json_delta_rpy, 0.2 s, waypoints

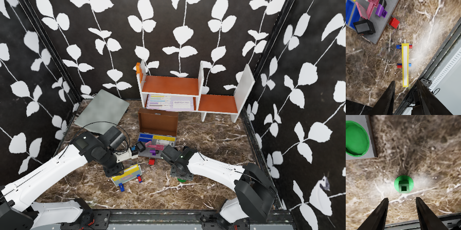R 188 -119 64, 22 -3 -98, -21 -98 -1, 54. L 168 156 164, 8 -17 -98, -89 -46 0, 44. Camera -131 -64 882, 65 -1 -76, 0 -100 2

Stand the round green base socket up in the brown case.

{"right": {"position": {"x": 2.6, "y": -4.4, "z": -31.4}, "rotation": {"roll": -1.3, "pitch": 0.9, "yaw": 1.6}}, "left": {"position": {"x": -0.5, "y": 0.5, "z": 0.4}, "rotation": {"roll": 0.3, "pitch": 0.6, "yaw": 0.5}, "grip": 0.46}}
